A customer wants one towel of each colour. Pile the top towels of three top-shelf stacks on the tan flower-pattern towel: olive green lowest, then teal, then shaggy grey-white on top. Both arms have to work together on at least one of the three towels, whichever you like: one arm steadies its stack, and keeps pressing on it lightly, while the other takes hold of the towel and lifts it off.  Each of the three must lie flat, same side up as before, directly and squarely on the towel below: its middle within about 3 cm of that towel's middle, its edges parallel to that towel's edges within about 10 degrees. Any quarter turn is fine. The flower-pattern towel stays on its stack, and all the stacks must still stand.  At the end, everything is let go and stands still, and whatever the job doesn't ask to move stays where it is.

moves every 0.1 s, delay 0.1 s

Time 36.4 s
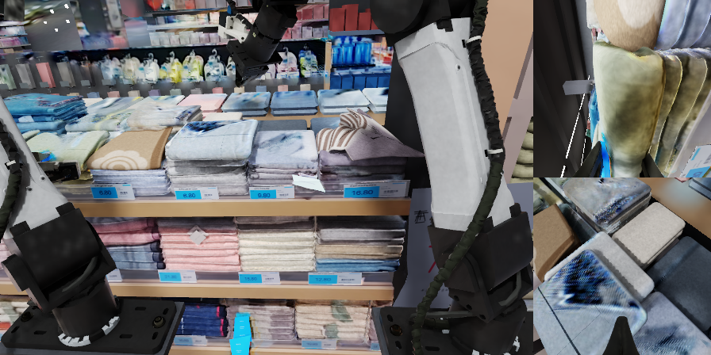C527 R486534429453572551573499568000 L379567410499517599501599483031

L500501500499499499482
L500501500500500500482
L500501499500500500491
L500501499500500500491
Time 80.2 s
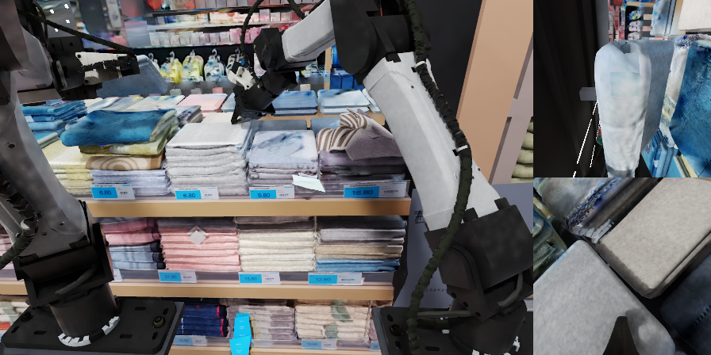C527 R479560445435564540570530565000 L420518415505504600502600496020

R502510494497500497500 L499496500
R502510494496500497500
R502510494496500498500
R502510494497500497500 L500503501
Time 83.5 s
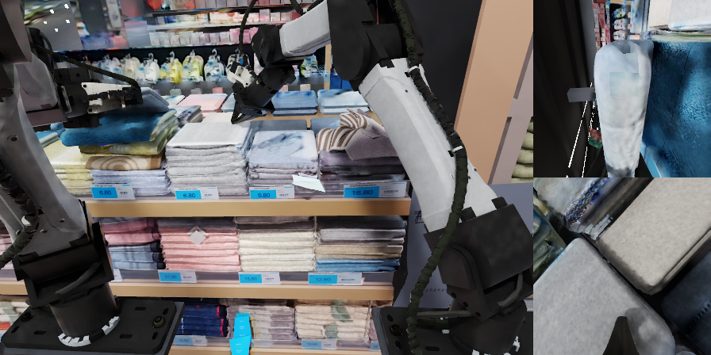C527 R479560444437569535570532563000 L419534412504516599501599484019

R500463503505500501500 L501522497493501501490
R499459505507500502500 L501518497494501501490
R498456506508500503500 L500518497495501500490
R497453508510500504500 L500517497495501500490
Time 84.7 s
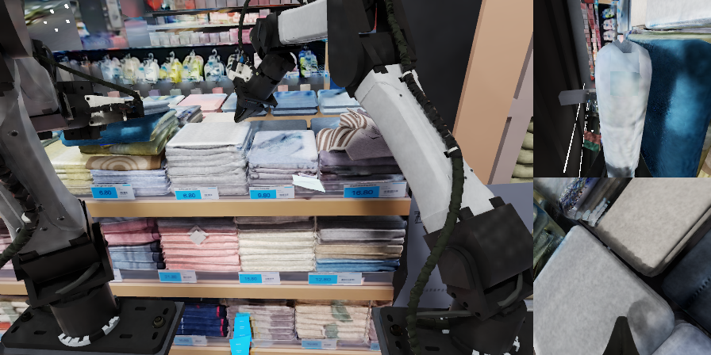C527 R481558441442576528573534559000 L418540412504523597499597477019

R492450515516499508500 L502510498
R492451514515499508500 L502507498
R493456512513499507500 L502503499
R495462508511499506500
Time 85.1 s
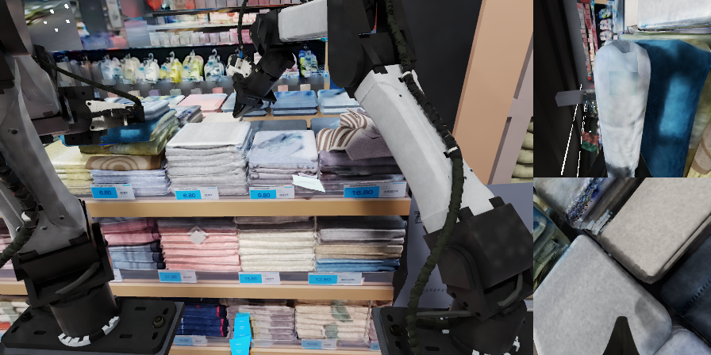C527 R480554443440574532573532561000 L418542411504525597499597475019

R497471504508499504500
R499482500504499503500
R500495499
R500506499
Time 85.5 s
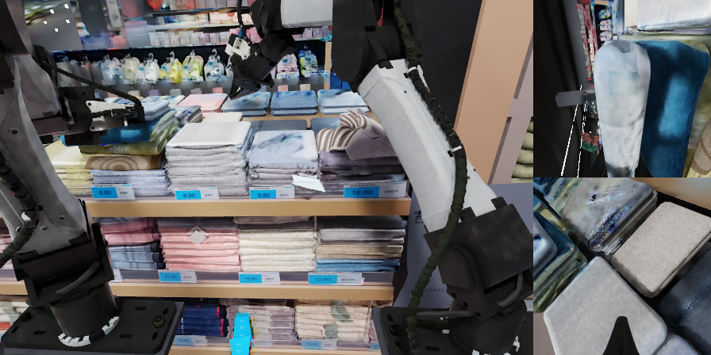C527 R479544445437567539571530564000 L419543411505525597499597475019

R501510499
R501510499
R502510499
R502510499
R502510499
R502510499
R501509500
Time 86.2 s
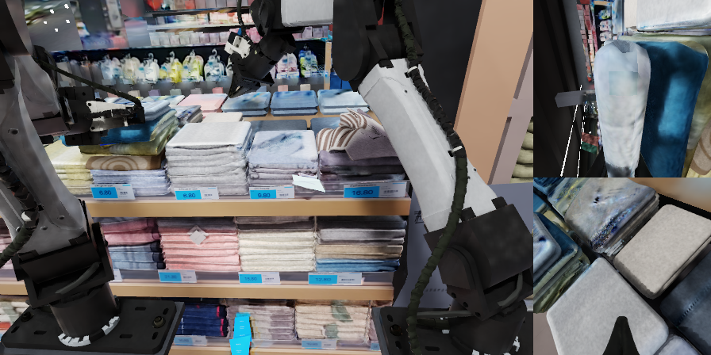C527 R479544445436567538570530564000 L419543411505526597499597474019

R501507500
R501506500
R500506501
R500505500
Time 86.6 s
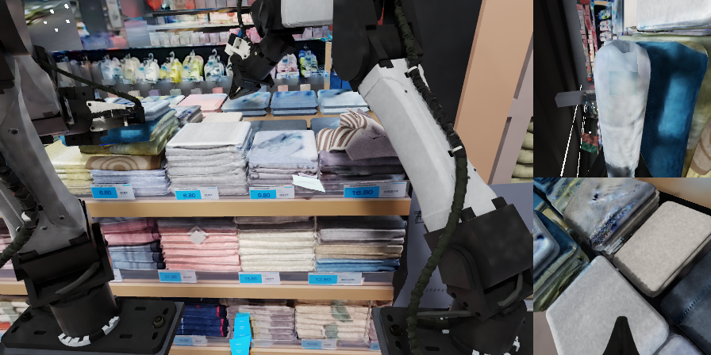C527 R479544445436567538570530564000 L419543411505526597499597474019

R504495497 L500496502496500500517
R508484494 L500493503492500500517
R514477484505499496500 L499489505486499500520
R519468476511498492500 L498484506483499502508
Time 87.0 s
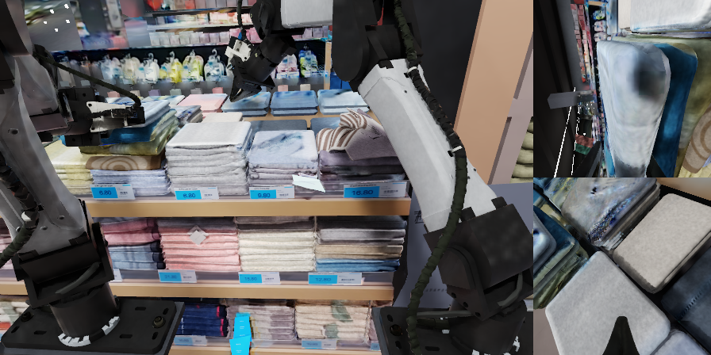C527 R480546443437569536571531564000 L419543411506531595500595469036

R526460469516498490500 L498488503478498502512
R527447471523498489500 L498497499473498501509
R519450484522499493500 L498507497477497500505
R517456485522499492500 L499512491478498499508
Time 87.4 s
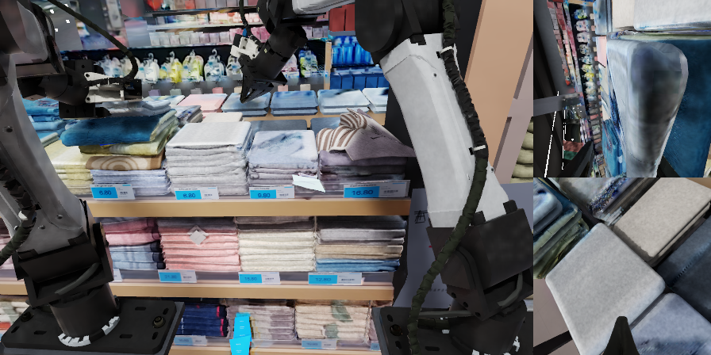C527 R488542432444574537572520567000 L418536414505546589499589454050

R517465482521498491500 L499512486479498500508
R515475483516499492500 L499504490485498500500
R509473492513500495500 L498494481491499501505
R503472503512501499500 L498492472495499501505
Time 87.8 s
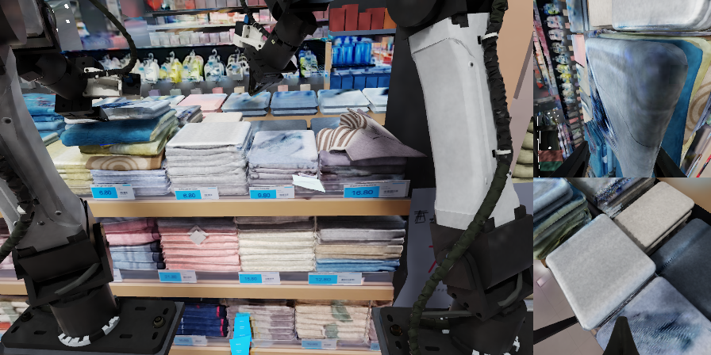C527 R493538426450574544571506571000 L418538411505560580501580440059

R501478504509501500500 L499490474497500502500
R500479503508501501500 L499484475
R500479502507501501500 L501487478
R500481501506501501500 L500488479
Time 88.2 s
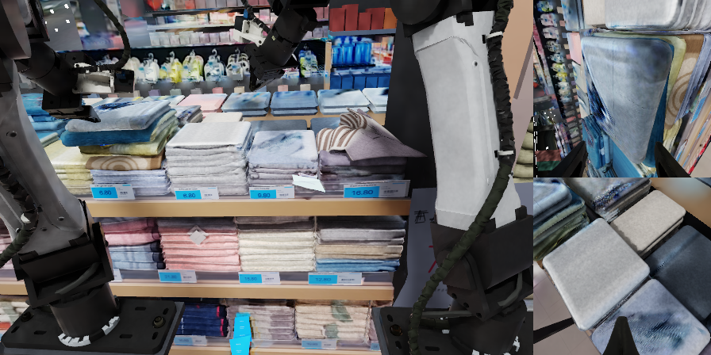C527 R493536427451573548571502571000 L417536404503562578500578437062

R500484500505500501500 L501486481
R500490500 L502485485
R500497500 L502486488
R500502500 L502487490
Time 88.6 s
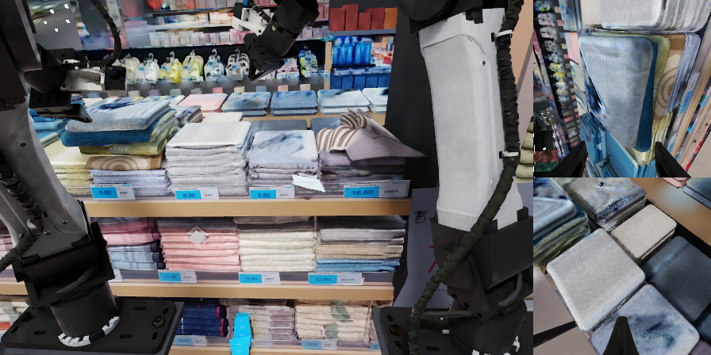C527 R493530427450569552571498570000 L417534398504564577500577436062

R500503500 L501488490
R500503500 L501487490
R500503500 L501486490
R500503500 L501487493
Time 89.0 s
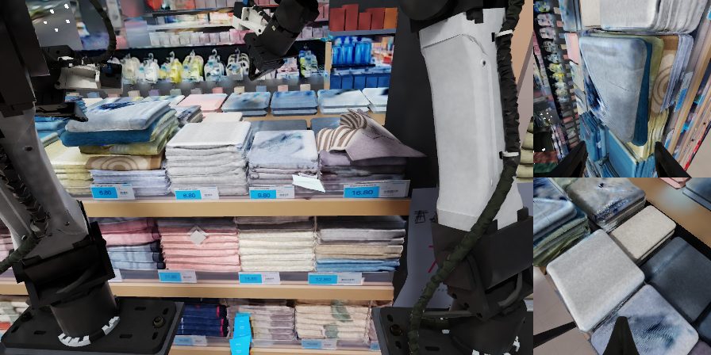C527 R493530427450569552571498570000 L417532395504564577500577436062

R500503500 L501489496
R500503500 L501492498
R500503500 L501492498
R500503500 L500492499
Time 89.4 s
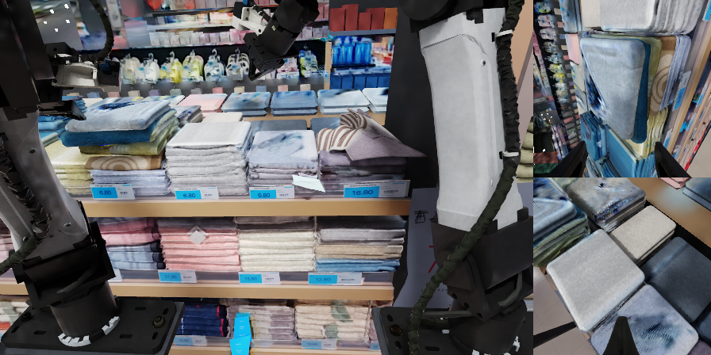C527 R493530427450569552571498570000 L417532395504564577500577436062

R500503500 L500491499
R500503500 L500492499
R500503500 L500495499
R500503500
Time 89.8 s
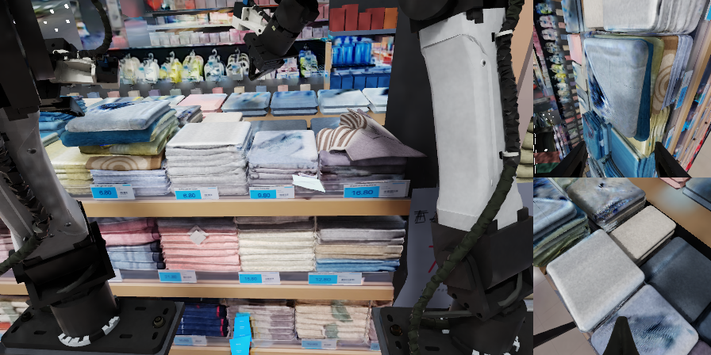C527 R493530427450569552571498570000 L417530394504563577499577437062

R500503500
R500503500
R500503500
R500503500
R500503500
R500502500
R499503500
R499502500
R500502500
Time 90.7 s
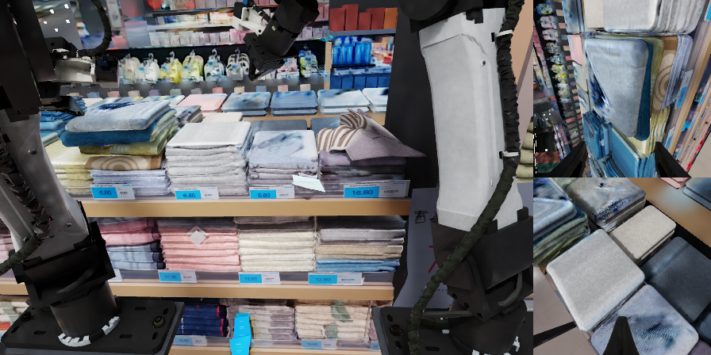C527 R493531427450570552571498570000 L417530394504563577499578437062

hold
hold
hold
hold
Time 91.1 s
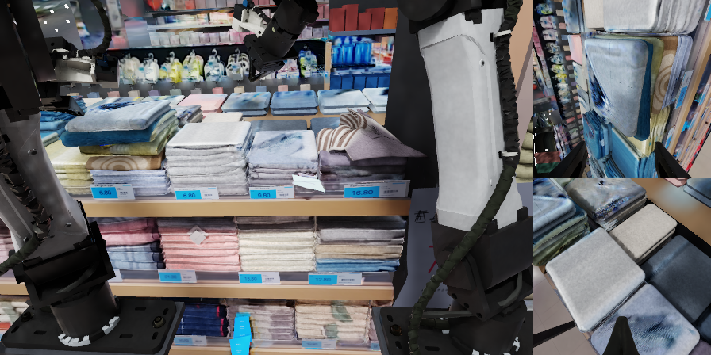C527 R493531427450570551571499570000 L417530394504563577499578437062

hold
hold
hold
hold
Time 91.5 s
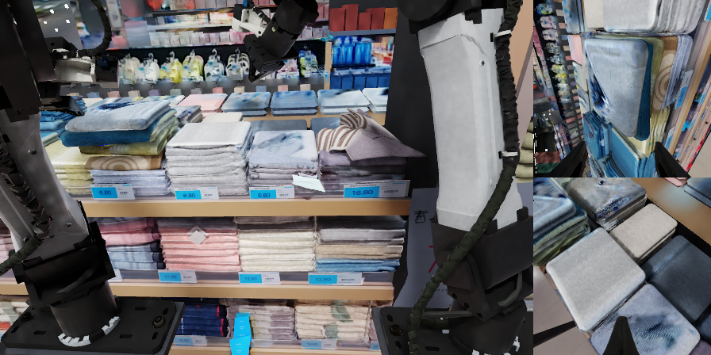C527 R493531427450570551571499570000 L417530394504563577499578437062

done
